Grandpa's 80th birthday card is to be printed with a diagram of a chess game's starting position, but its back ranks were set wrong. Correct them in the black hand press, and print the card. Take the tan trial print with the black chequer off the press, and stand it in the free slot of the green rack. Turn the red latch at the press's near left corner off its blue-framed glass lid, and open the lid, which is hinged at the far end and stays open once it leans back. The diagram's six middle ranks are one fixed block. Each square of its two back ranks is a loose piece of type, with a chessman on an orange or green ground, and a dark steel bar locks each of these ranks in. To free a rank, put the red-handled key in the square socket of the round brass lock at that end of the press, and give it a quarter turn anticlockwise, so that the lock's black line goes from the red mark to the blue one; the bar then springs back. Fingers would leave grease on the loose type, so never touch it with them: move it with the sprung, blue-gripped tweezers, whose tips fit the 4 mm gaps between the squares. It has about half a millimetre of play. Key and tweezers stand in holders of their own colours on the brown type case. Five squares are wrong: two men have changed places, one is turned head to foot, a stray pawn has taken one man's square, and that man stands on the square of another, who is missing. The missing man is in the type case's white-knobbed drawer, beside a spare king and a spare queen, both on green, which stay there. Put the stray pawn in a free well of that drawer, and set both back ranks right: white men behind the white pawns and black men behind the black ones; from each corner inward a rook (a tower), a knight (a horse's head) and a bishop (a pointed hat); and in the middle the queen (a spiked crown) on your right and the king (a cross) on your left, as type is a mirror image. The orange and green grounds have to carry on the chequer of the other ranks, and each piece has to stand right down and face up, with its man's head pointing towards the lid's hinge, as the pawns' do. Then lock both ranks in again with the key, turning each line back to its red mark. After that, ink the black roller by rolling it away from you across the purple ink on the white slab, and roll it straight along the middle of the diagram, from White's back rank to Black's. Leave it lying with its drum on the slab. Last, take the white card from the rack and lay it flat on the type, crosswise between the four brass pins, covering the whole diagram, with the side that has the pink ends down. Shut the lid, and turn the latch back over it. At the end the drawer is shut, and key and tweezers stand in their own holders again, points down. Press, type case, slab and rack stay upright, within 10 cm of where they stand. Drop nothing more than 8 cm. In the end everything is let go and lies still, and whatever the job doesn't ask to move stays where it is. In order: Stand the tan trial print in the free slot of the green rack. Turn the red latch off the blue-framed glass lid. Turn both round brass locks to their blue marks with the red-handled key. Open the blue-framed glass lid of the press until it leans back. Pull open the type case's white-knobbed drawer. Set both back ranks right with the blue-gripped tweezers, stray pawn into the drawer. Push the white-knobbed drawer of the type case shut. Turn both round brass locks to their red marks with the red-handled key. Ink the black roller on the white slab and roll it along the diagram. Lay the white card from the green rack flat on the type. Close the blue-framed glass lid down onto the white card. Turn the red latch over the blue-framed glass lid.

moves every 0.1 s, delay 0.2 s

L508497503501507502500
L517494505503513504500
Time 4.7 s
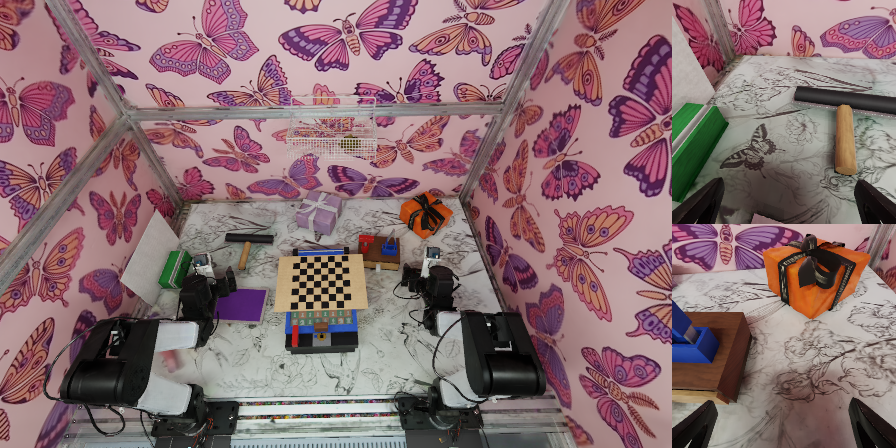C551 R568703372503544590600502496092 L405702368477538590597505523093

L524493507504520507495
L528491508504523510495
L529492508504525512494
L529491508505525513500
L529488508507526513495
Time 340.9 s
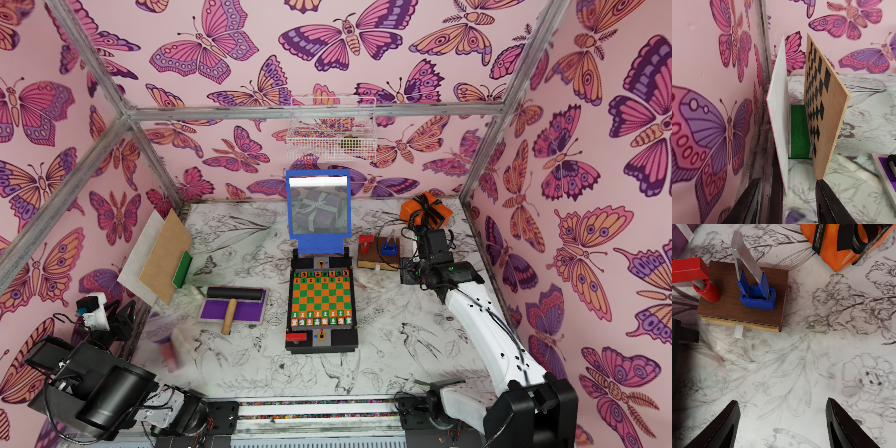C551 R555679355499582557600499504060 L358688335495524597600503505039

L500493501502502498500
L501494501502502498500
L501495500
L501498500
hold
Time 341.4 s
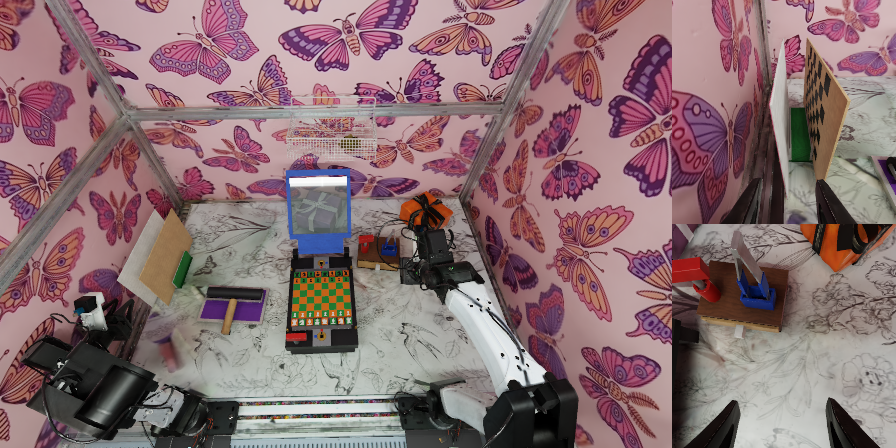C551 R555679355499582557600499504060 L358686335496522597600502504039

hold
hold
hold
hold
hold
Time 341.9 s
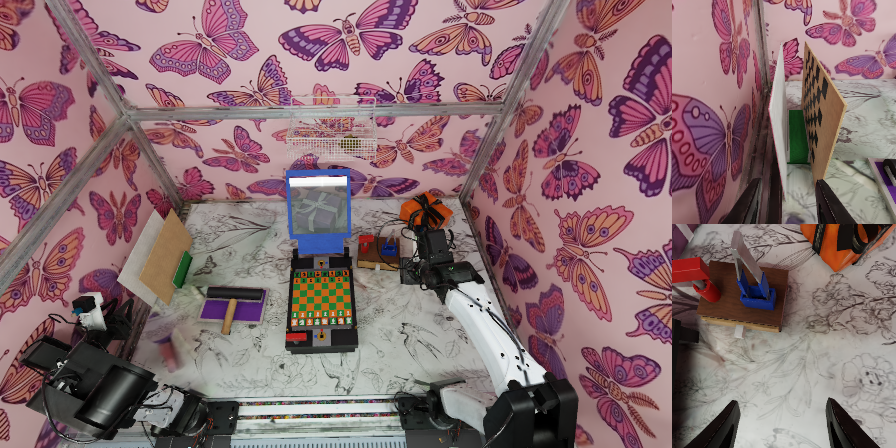C551 R555679355499582557600499504060 L358686335497521598600501503039

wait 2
L495490507506500505500
L490480515513500509500
L490481521517500506500
L495485523517500501500
L500488522515500498494
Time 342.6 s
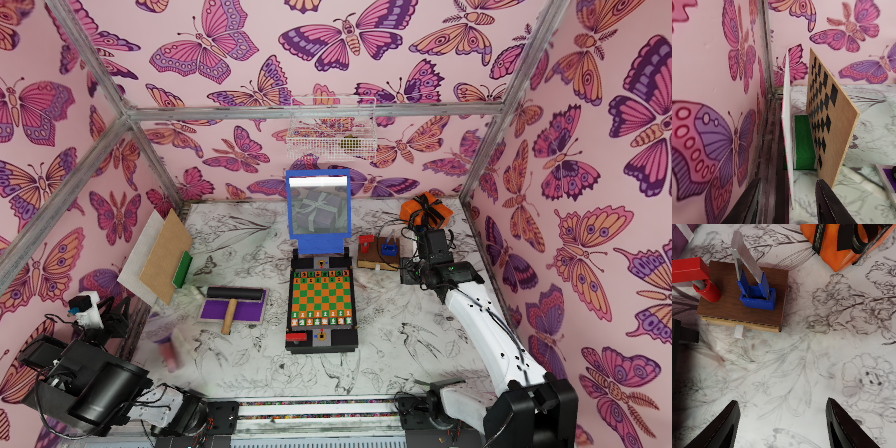C551 R555679355499582557600499504060 L355685337495516599600502504039

L501487519512499498494
L500486512509498501500
L499488510507497501500
L499491510506496502500
L500495511506497501500
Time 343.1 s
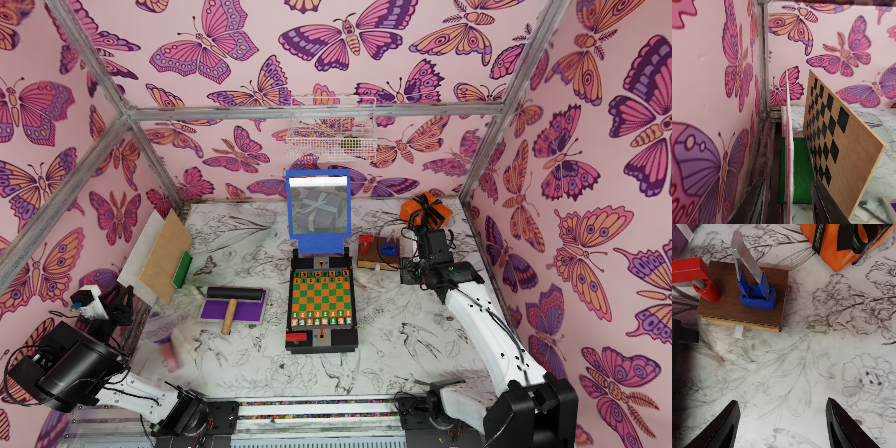C551 R555679355499582557600499504060 L355685345499504600600495501033

L499497511505497501500
L499497509504497500500
L499495509504497501500
L499495510504497501500
L498496508503497501500
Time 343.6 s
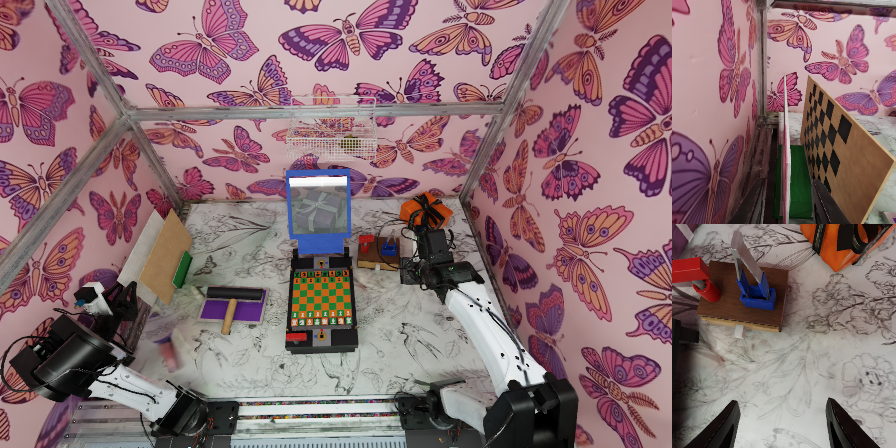C551 R555679355499582557600499504060 L356685349499500600600493501033

L497496505502497501500
L497495503502497502500
L497496502502497502500
L498496502502497502500
L498497502502497502500
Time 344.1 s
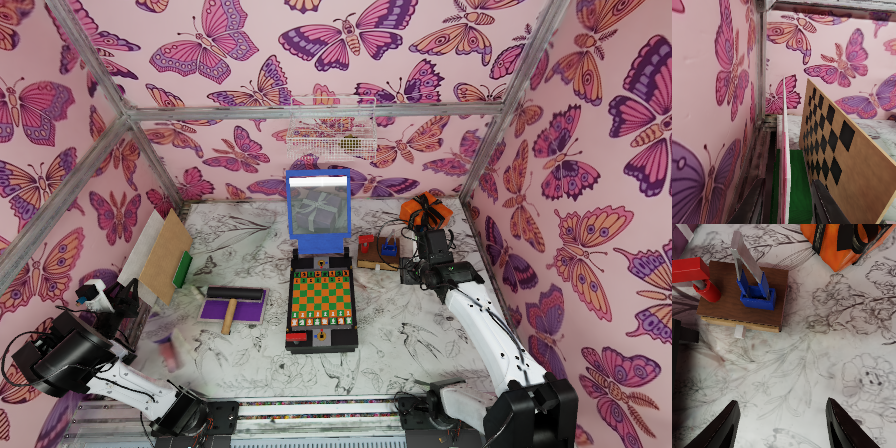C551 R555679355499582557600499504060 L356684350500498600600491500033

L498498501501497502500
hold
hold
hold
L502501500
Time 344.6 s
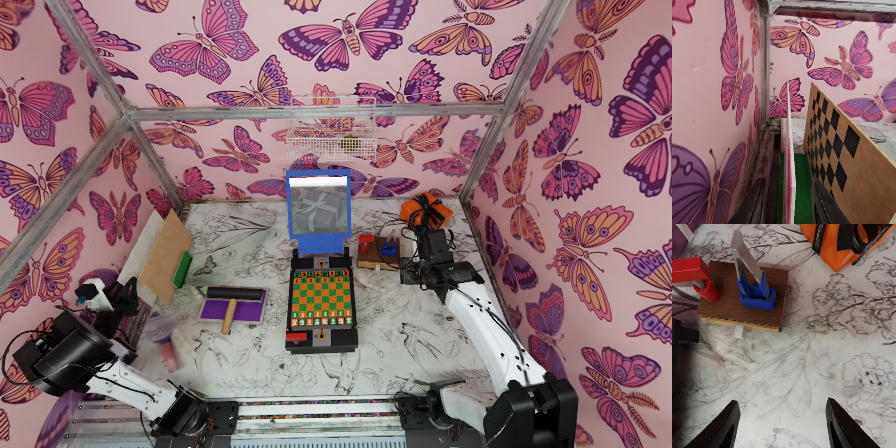C551 R555679355499582557600499504060 L355683351497497600600493503033

L502501500
L502501499
hold
hold
L501499500500501500467
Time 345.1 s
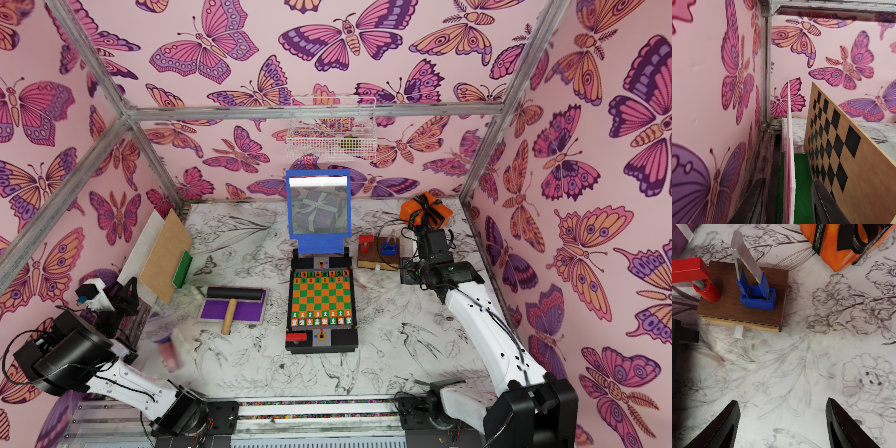C551 R555679355499582557600499504060 L355684351497497600600493503033

L500499500500501500467
L500499500500500500488
hold
hold
hold
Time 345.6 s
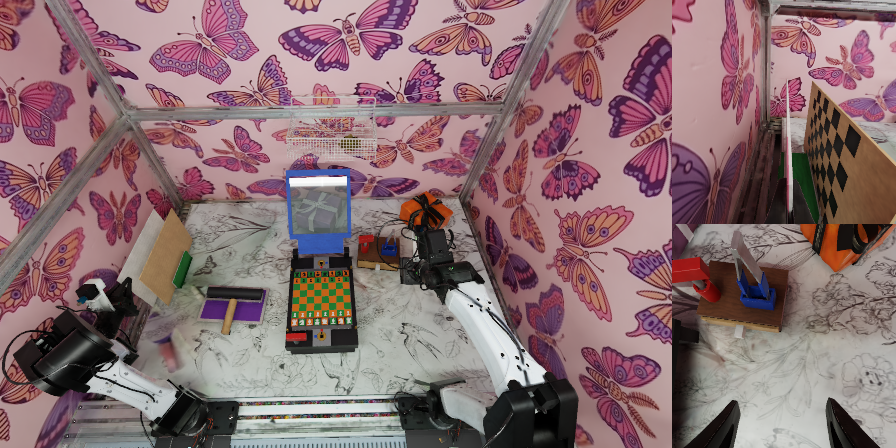C551 R555679355499582557600499504060 L355684351497497600600493503002

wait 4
L502491500499500499499
L503484500497500499499
L505474500
L505471501497501500499
L504465502496501498499
L502458503496501497499
L502446503497500497499
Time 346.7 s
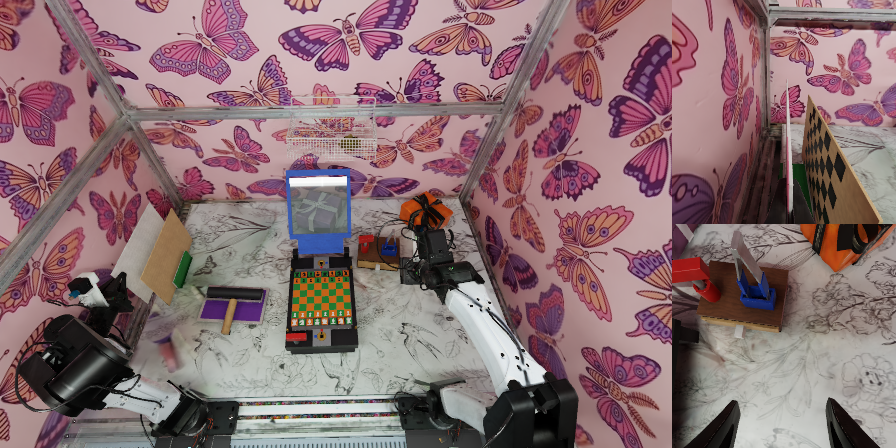C551 R555679355499582557600499504060 L356674350496498600600495504002

L502441503497500497499
L504441502497501496499
L504441502497501496499
L516448502497504490499
L528454502497508485499
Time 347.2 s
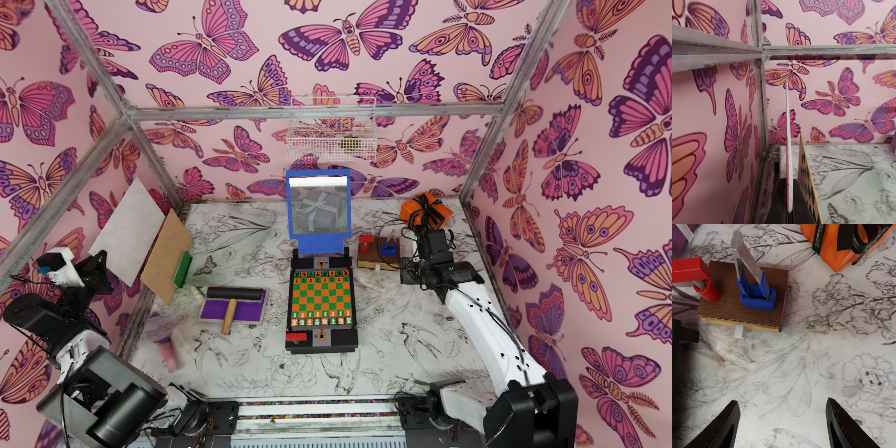C551 R555679355499582557600499504060 L359646351498497600600499502002

L537466501496511479499
L540473501496513476499
L541481502495514475499
L542485503494515475499
L540487504493516476499
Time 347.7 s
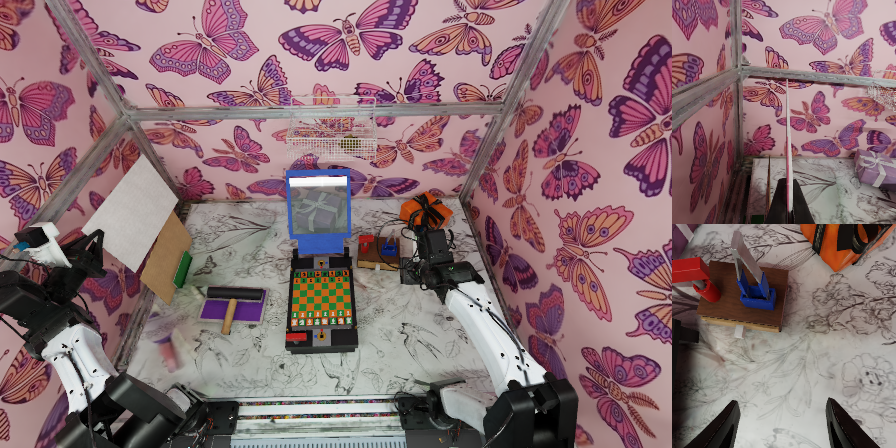C551 R555679355499582557600499504060 L371629351508497600598485491002

L540488504493516477499
L539492505492517478499
L538496505491517479499
L537499506490517481499
L536500507490517482499
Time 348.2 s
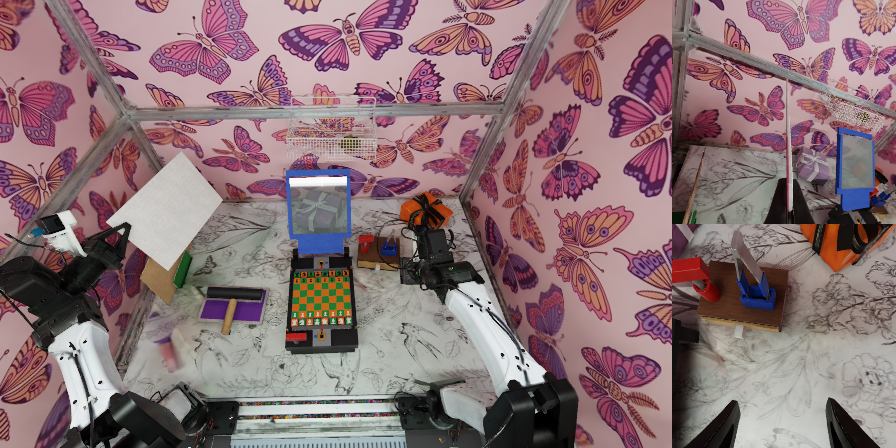C551 R555679355499582557600499504060 L387626353528501596587457475002

L536504508489518482499
L534508510488518483499
L533512511487518484499
L533514512487518485499
L534515511487518486499
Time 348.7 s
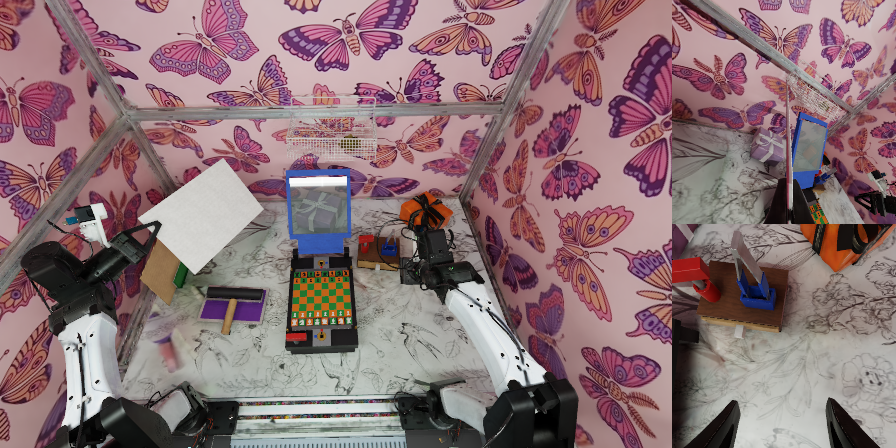C551 R555679355499582557600499504060 L403629356549505587568435465002

L535517511487518487499
L535520509486519488499
L536523508486519488499
L525517506489514491499
L525518504490513492499
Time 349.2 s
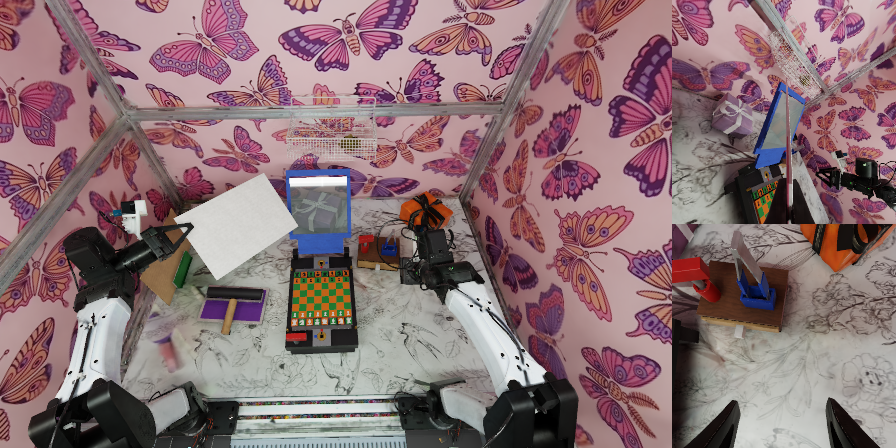C551 R555679355499582557600499504060 L416636360566508574550421465002

L527521504489514493499
L525521503490513493499
L527526503489514493499
L528528502488515493499
L526524502490513494499
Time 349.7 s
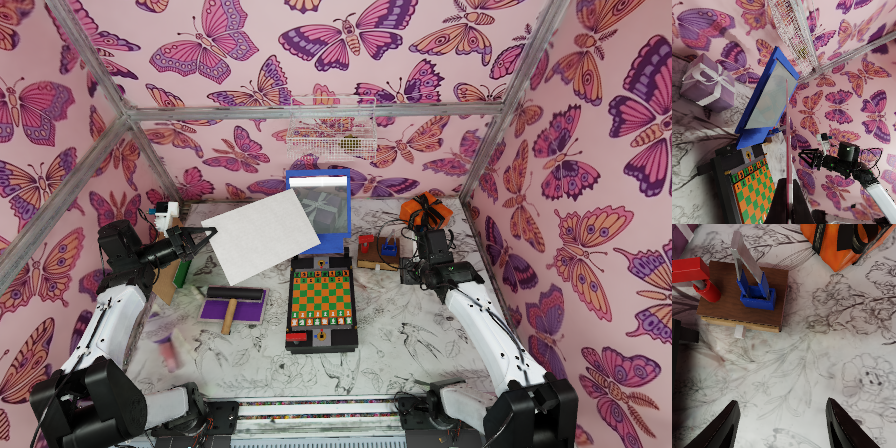C551 R555679355499582557600499504060 L427644362579511560536412469002

L528526500489514494499
L528527497489514494499
L527526496490514494499
L529531494489515494499
L529531492489515494499
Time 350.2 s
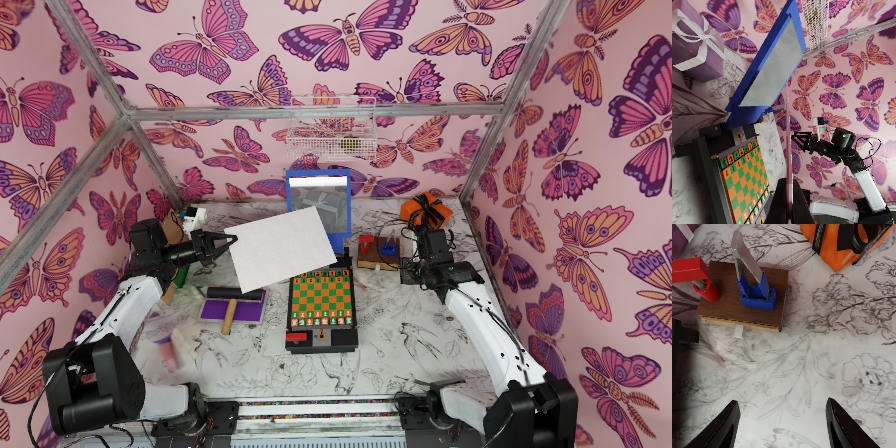C551 R555679355499582557600499504060 L439655363589513544525406478002

L529529491490515495499
L530530490490515495499
L530530490490515495499
L530531490491515495499
L527531491492513495499
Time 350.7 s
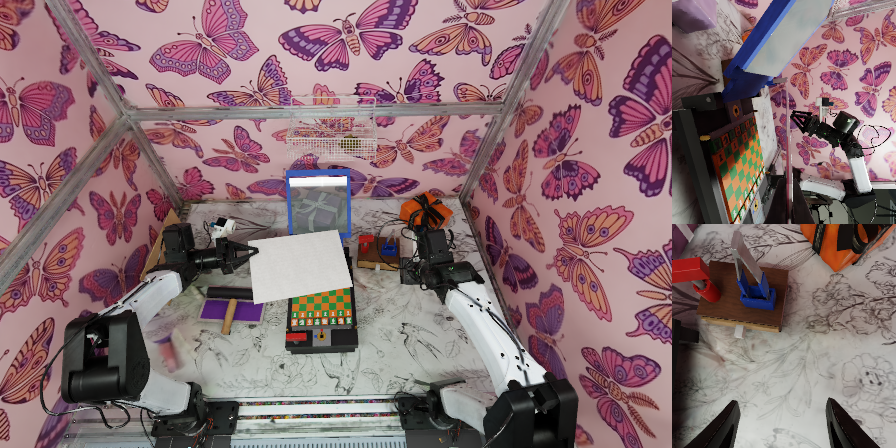C551 R555679355499582557600499504060 L451667360595514527518402489002

L523528492493512495499
L519523494494510496499
L512520497496508496499
L507517498498506497499
L504515500499504497499
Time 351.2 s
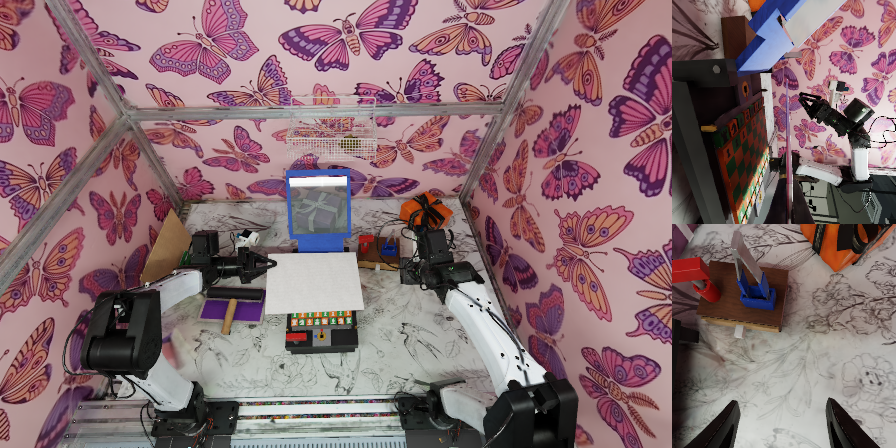C551 R555679355499582557600499504060 L460678358598514514514401498002

L503510499500504497499
L503509498500504497499
L502510497499503497499
L502512497498503497499
L502513497498503497499
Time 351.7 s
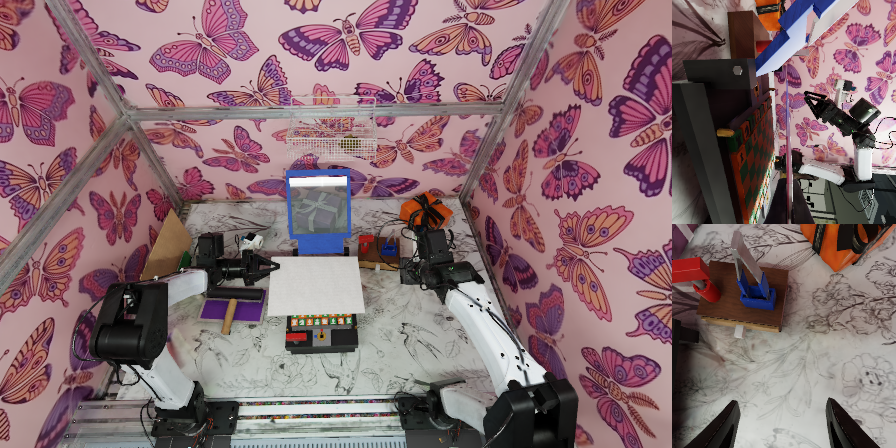C551 R555679355499582557600499504060 L462683358598514511514401499002

L502513498497503497499
L502511498498503497499
L502508497498504497499
L502505496498504497499
L502504496498504497499
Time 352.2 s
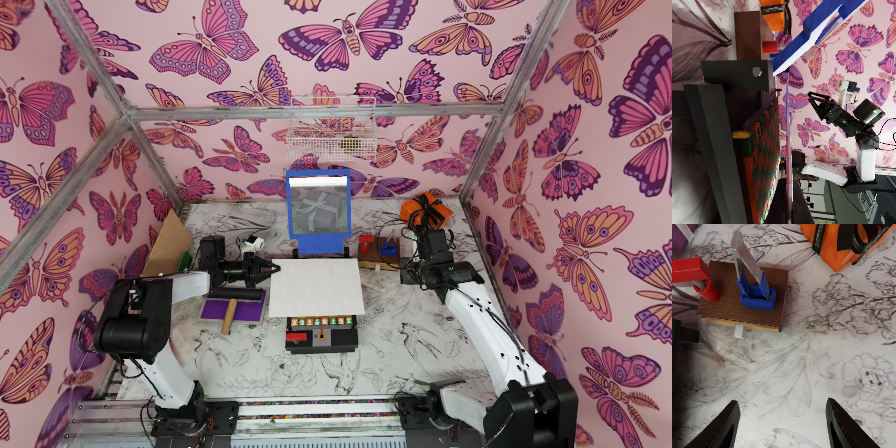C551 R555679355499582557600499504060 L462686359598514512514401500002

L502503496498503497499
L502503497498503497499
L501503497499503498499
L501502497
hold
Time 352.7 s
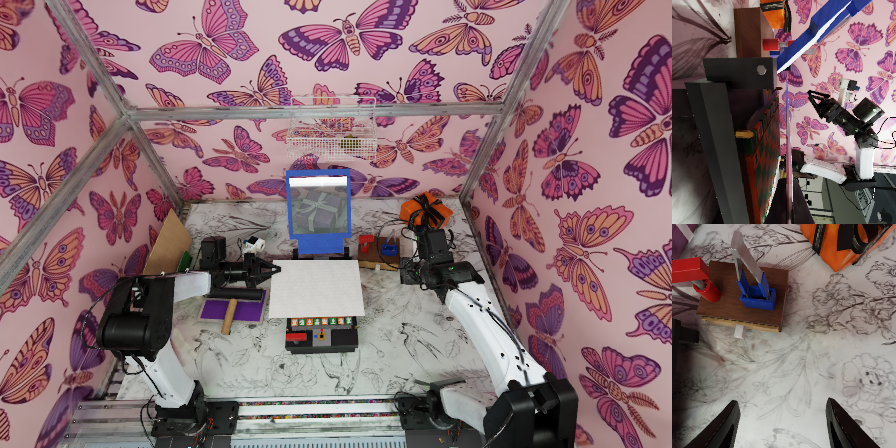C551 R555679355499582557600499504060 L462687358599513510513401501002

hold
hold
hold
hold
L500499502
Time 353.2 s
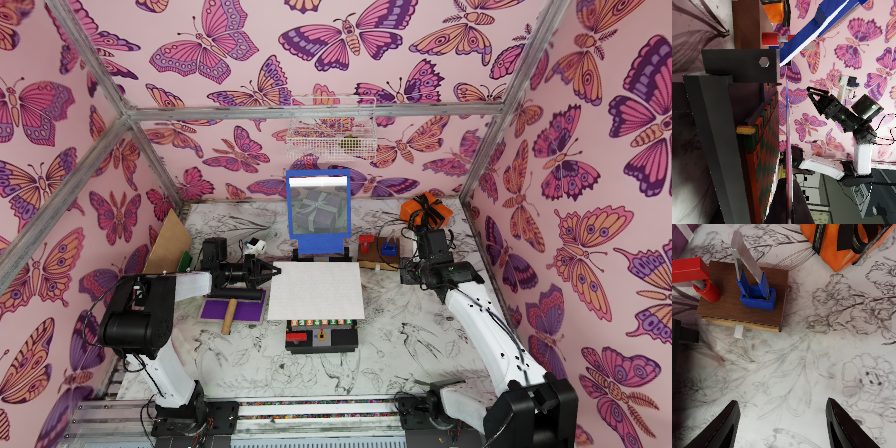C551 R555679355499582557600499504060 L462688357599511508511401501002

L500499502
hold
hold
hold
L500501499
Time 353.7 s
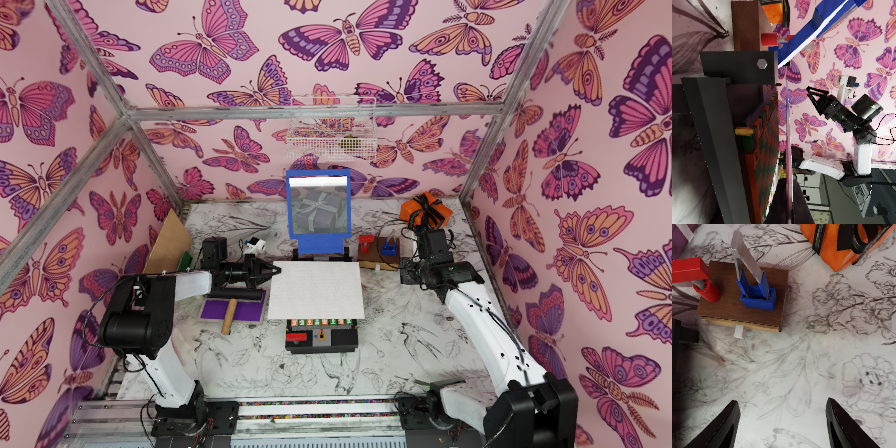C551 R555679355499582557600499504060 L462687358599511508511401501002

L500502497
L500502496
L501503494
L501504492
L501505491500500499499
L500505494
L499506496499500500499
L499504498
L500504497
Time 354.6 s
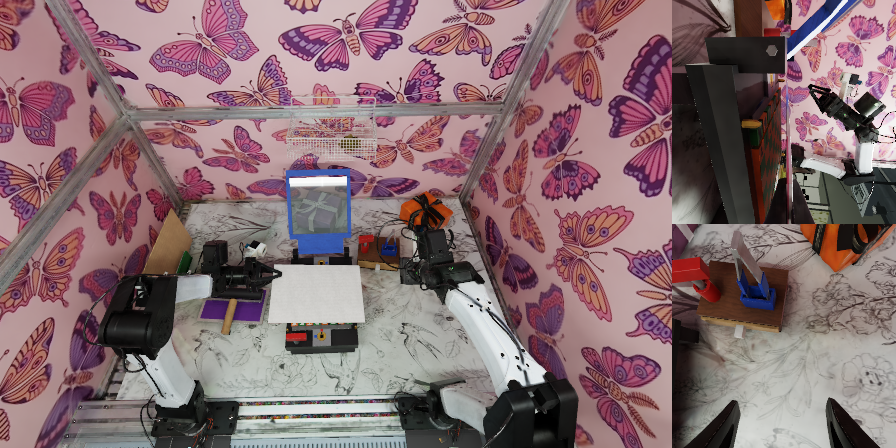C551 R555679355499582557600499504060 L462689356599511508511401501002

L500502498
hold
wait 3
L499501499501500499499
L499502499
L499503498
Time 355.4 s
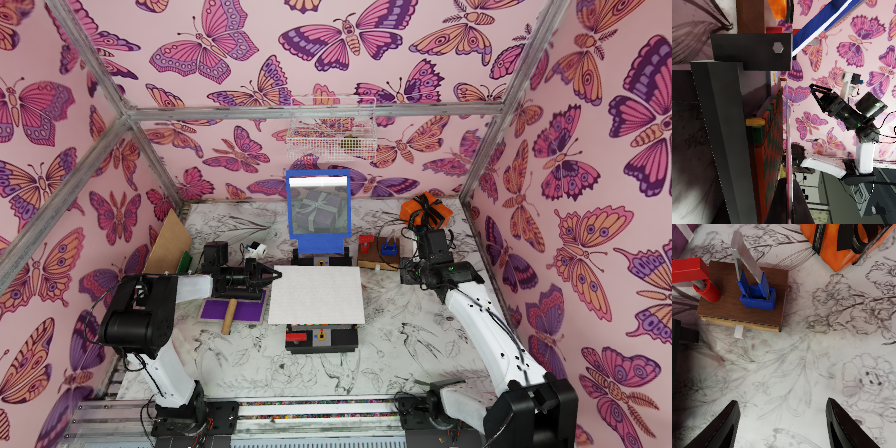C551 R555679355499582557600499504060 L462690355599511507511401502002

L499504498
L499504499
L499504499
L499505499
L499505499
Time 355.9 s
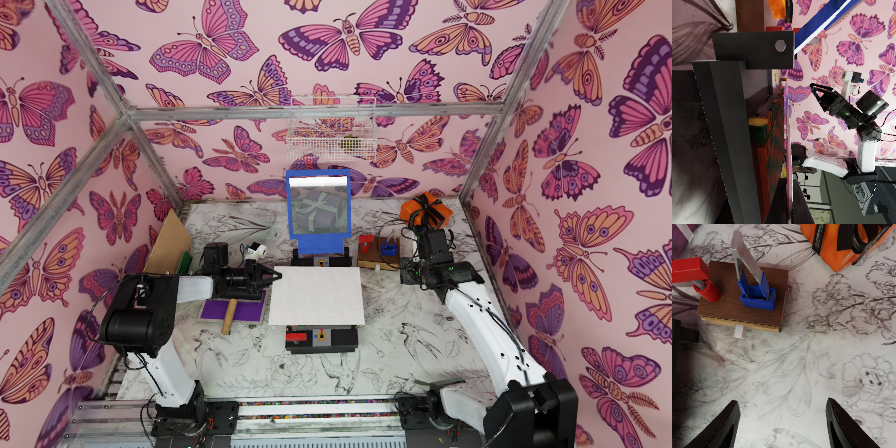C551 R555679355499582557600499504060 L462691355599511507511401500002

L499505499
L499505499
L499504499
L499504499
L499503500
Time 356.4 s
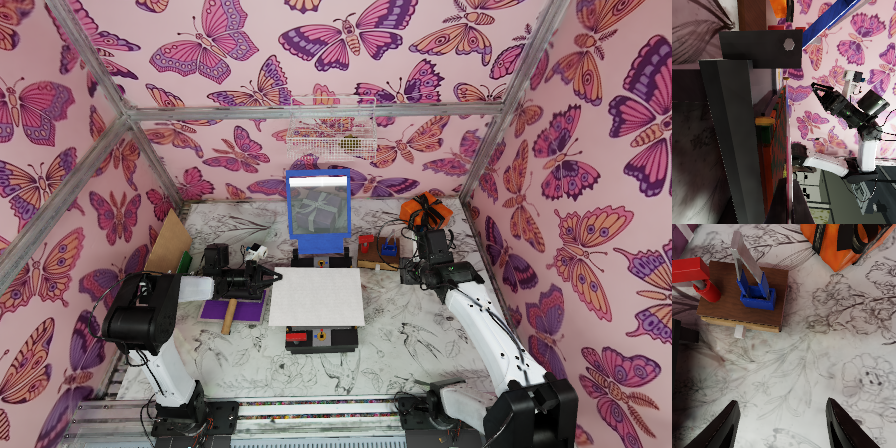C551 R555679355499582557600499504060 L462692355599510507510401501002

L499503500
L499503500
L499503500
L499503500
L499502500
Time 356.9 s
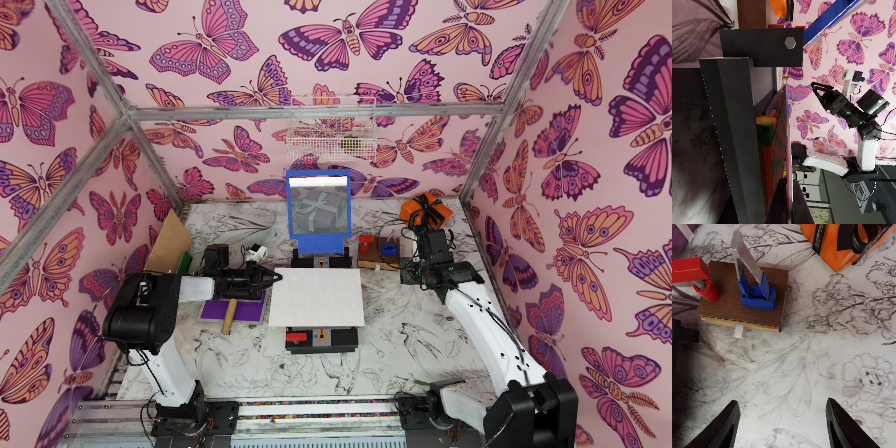C551 R555679355499582557600499504060 L462692355599510507510400501002

L499502500
L500502500
L500502500
L500502500
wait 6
L500501500499500500540
L500501500499500500540
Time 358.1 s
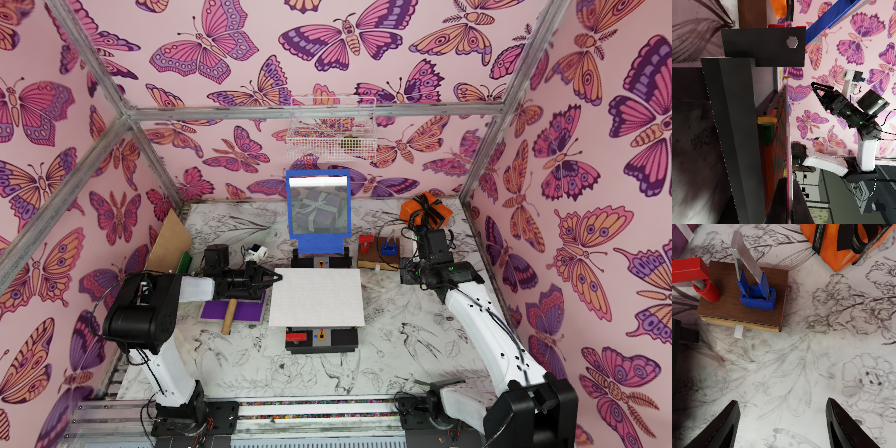C551 R555679355499582557600499504060 L462692355599510507510400501002

L500500500499499500530
L500497502500499500506
L500496502
L500494503
L500494503
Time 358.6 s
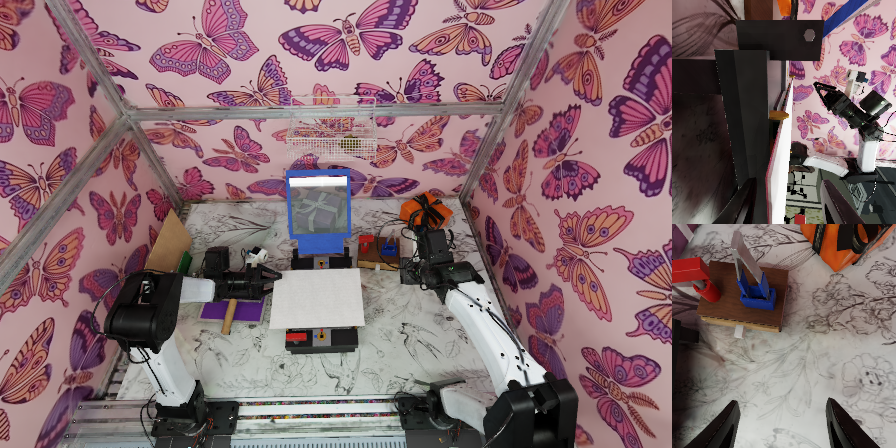C551 R555679355499582557600499504060 L462694354599510507510401503046

L500495502
L500495502
L500496501
L500496501
L500496501
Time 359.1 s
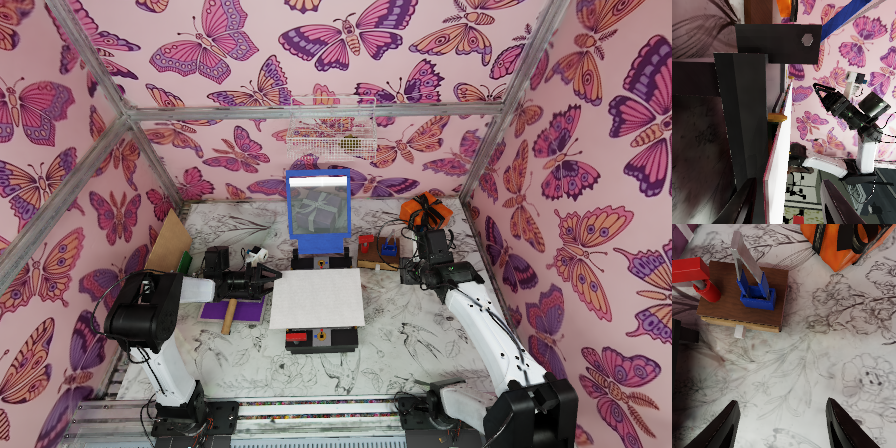C551 R555679355499582557600499504060 L462694354599510507510401504046

L500496501
L500497501
L500498501
hold
hold
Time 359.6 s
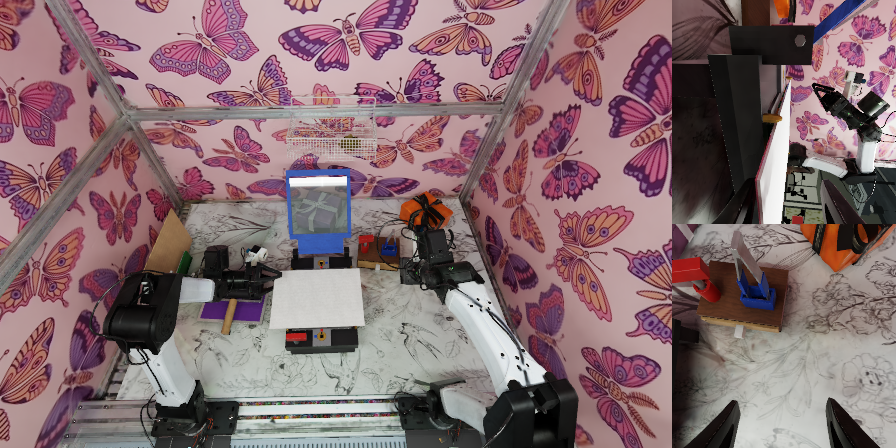C551 R555679355499582557600499504060 L462693354599510507510401503046

hold
L490500505500497500500
L479500510500494500500
L470501513499491500500
L466502514498489500500
L471493509497491500500
L476484506496493500500
L486475513505496501500
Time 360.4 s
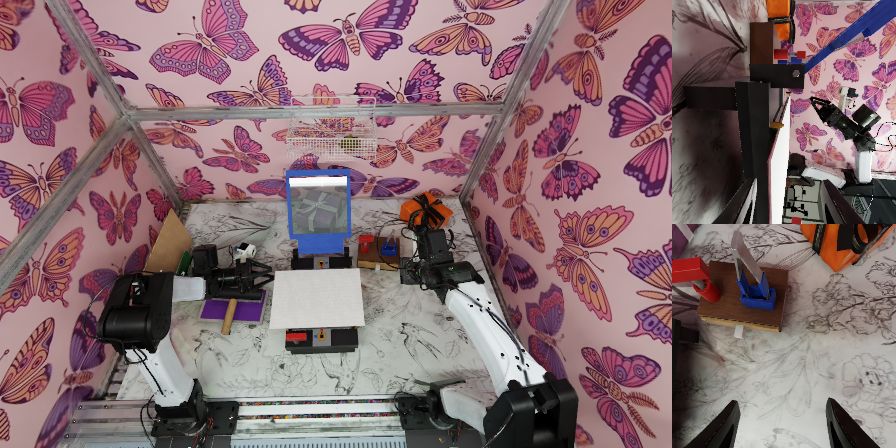C551 R555679355499582557600499504060 L454693359598510517510401504046

L493471521513499503500
L499478527519500505500
L501484530521501506500
L502491529521501507500
L504496530521501507500
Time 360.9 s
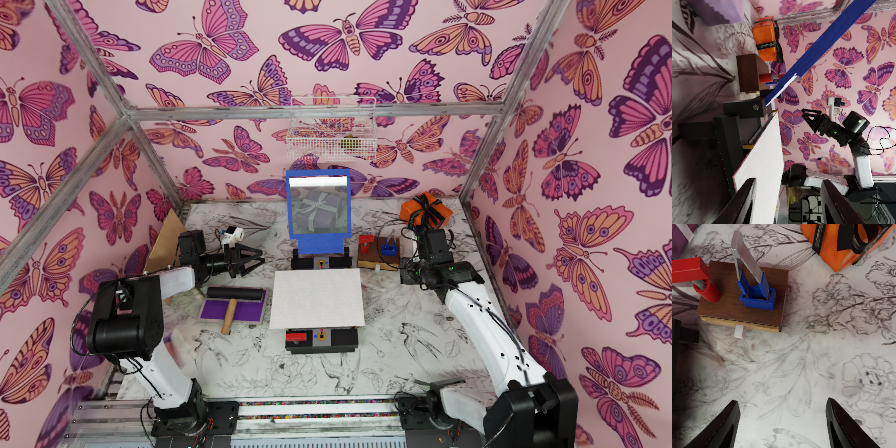C551 R555679355499582557600499504060 L449682366597510523512401492046

L506500528520501507500
L506501528520501507500
L506499529520501507500
L505498529521501507500
L506498528521501507500
